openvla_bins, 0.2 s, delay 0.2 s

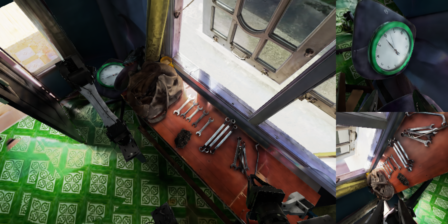R 255 207 500, 8 -37 93, -6 93 37, 22. L -498 -250 1117, 1 -19 98, 16 -97 -19, 52. Camera 851, 0 -41 -91

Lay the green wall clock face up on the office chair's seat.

128 128 128 128 128 128 60 128 128 129 129 128 127 140
